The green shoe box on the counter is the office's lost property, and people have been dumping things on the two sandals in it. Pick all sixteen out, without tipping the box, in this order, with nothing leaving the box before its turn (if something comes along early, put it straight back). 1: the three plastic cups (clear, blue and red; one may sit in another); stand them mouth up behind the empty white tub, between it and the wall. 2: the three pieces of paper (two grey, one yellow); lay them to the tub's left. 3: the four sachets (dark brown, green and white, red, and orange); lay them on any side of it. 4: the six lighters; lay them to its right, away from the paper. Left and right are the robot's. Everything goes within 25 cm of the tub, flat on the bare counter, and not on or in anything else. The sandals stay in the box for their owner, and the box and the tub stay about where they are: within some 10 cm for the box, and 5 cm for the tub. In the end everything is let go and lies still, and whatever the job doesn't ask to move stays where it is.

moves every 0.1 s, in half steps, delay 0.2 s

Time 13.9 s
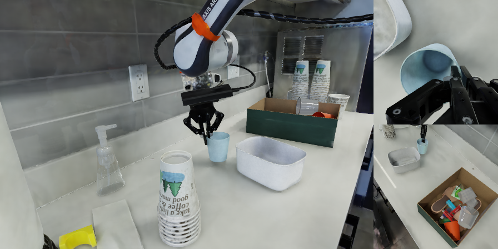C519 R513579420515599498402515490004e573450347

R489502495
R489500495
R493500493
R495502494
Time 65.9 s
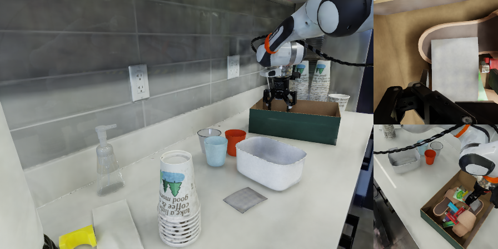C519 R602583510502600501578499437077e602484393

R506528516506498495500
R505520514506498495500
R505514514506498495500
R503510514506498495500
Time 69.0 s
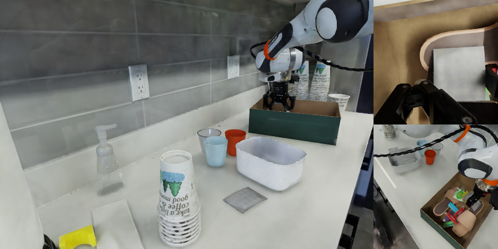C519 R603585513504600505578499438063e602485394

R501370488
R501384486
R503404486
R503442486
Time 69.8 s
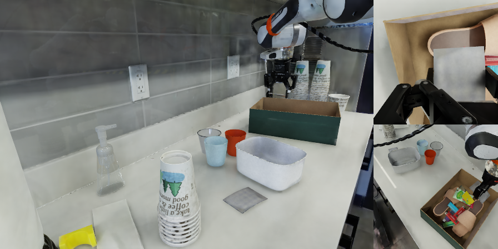C519 R602563513503600506579501438063e603477390

R505494491
R503492494
R500492496
R498494498
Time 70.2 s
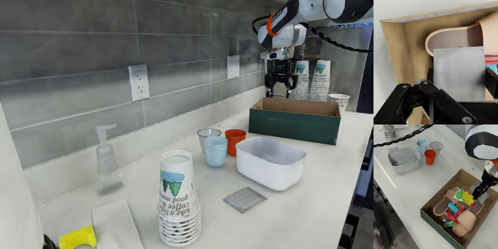C519 R603563512504600504578499438063e603477390

R496496498
hold
hold
hold
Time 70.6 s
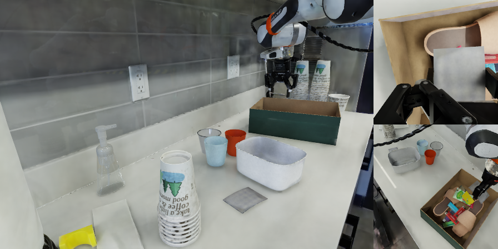C519 R603562512505600504578499438063e602476390

hold
R475500466500512500490
R449502435500524496490
R419502393501536494490
R398500363503544492490
R392500342503548490490
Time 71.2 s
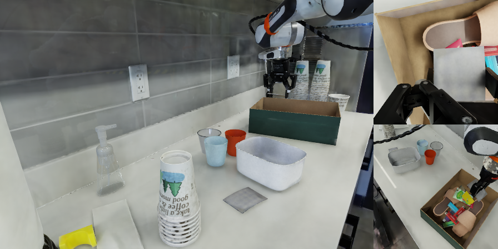C519 R595563505507600502570497428063e597470384

R395500329503550490490
R403500327505550489490
R407502330505550491490
R407502334505552491490
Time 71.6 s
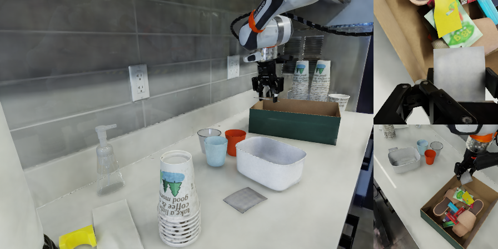C519 R577563483514599499548492413063e588458371

R408502340507552491490
R406502344507550491490e502440415
R405504349507550491490e506448423
R403506351507548491490
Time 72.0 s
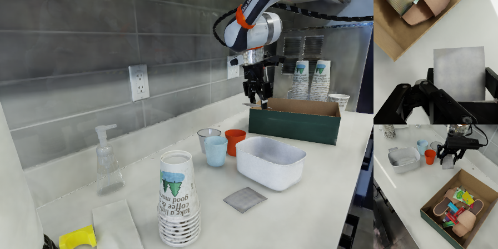C519 R561563459520598495522491403063e583450359

R403508353507546493490
R403512351505544491490
R403514351505544491490
R403514355503544492490
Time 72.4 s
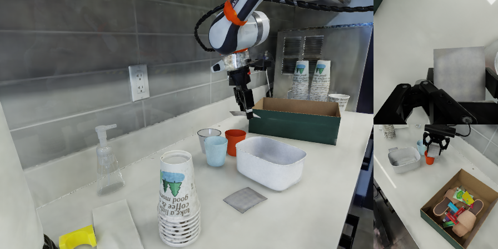C519 R544566436523597492497492400063e581445349

R402516357503544492490
R400516357503544494490
R396518358503546494490
R393518356501546494490
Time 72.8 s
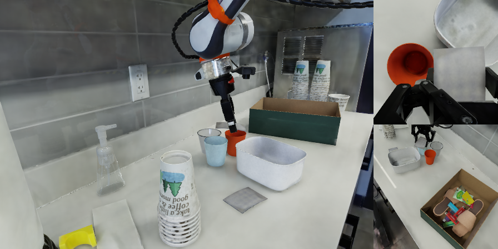C519 R530568417526596488477495403063e578444343

R394518358501546494490
R396538366501548494490
R399556375501550492490e451530491
R427594417501546492490e438548508
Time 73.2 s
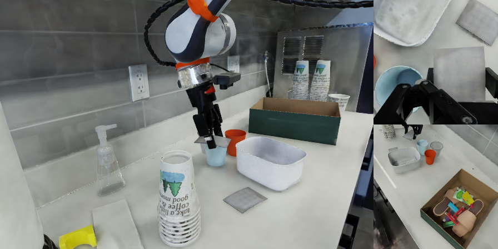C519 R513571391526595482452497412063e573446338

R452624459501540492490
R472628497502528496490
R479622516502518500490
R480594518502510502490
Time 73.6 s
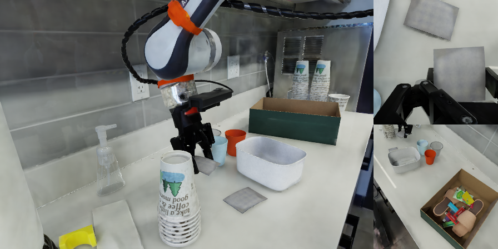C519 R508583380528594478437500422063e567450337

R477568516500506504490
R475540511
R475524511
R475516509501502506490
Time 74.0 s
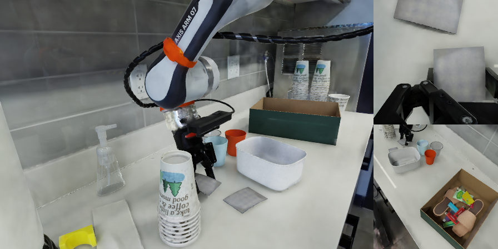C519 R508594382528593477435501424063e562455339

R477512508
R479514508
R480514506
R484514506
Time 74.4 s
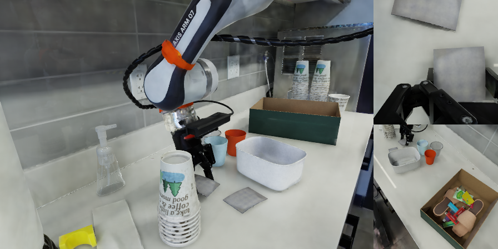C519 R507594382528593477434501424063e561456340

R490512505
R494508503
hold
hold
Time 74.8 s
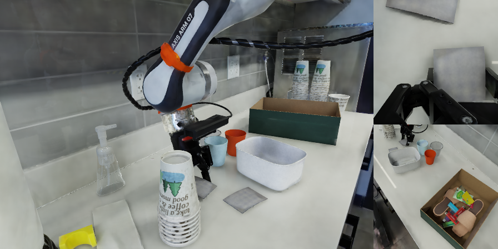C519 R505596383526594477434500425063e560457340

hold
hold
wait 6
R502498500500498500514
R502498500500498500507
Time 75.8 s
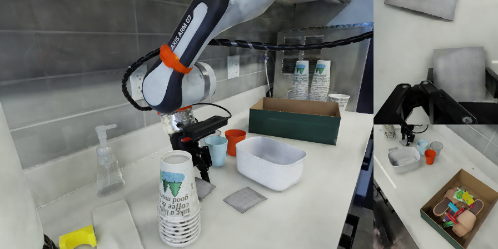C519 R505596383526594477434500425063e560458341

R502498500500498500507
hold
hold
hold
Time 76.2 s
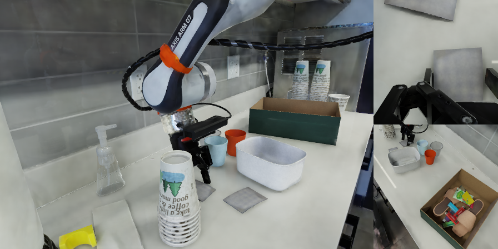C519 R505596383526594477434500425070e560458341

hold
hold
hold
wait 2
R500468502
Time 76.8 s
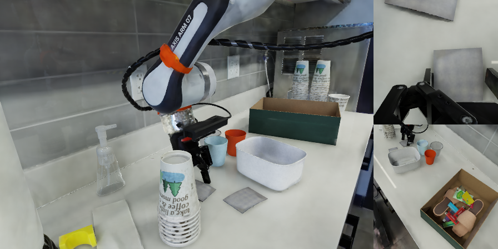C519 R505596383526594477434499425070e561456340

R497440506
R499388506
R503346506
R527332529502494500500
R549334553502486502500
R583378588500474504500
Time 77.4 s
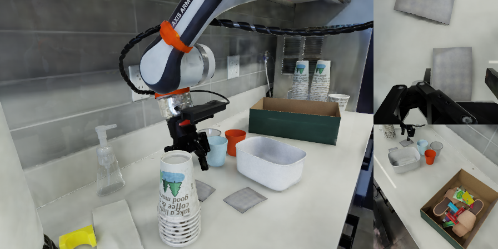C519 R503579384525594477436498423070e567451339

R607422612499464506500
R625460626499458508500
R630478632499454508500
R624484633499452510500
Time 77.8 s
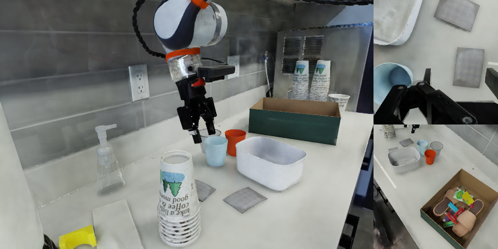C519 R518563403524596483452496412070e578443340

R617482631501452512500
R613482632501450514500
R612482634501450514500
R612484636501450514500
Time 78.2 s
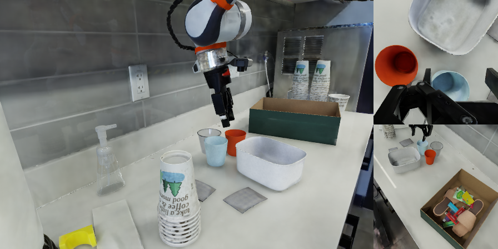C519 R536560424522597487475493403070e584442345

R612486638503450514500e538502542
R610490642503450514500e533510549
R607492644503450514500
R603498647503450512500
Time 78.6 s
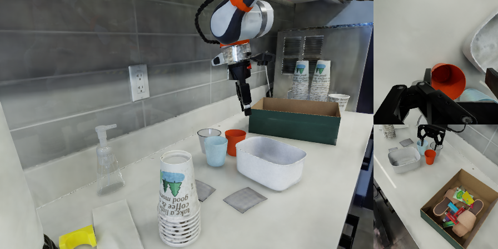C519 R552559442517598492497492400070e588442350

R599506651501450512500
R593516654501452512500
R592524658499452514500
R592526662501452514500
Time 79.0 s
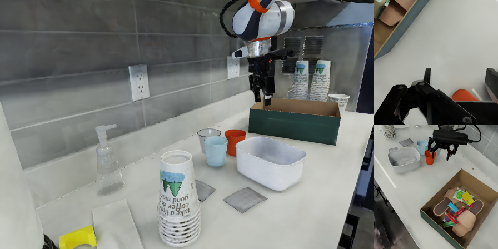C519 R573557464511599497526494404070e594445359

R592528664501452514500
R588528660501452514500
R584526655499454514500
R565524630497462512500
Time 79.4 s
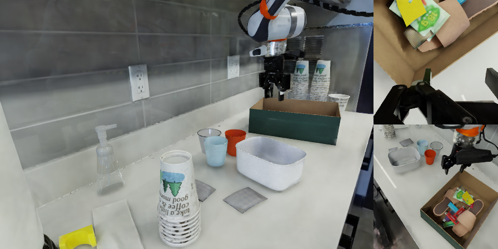C519 R588558482506600500547497412070e597452370

R549522610497468510500
R519520574497480508500
R499516546497488506500
R484512526496494504500
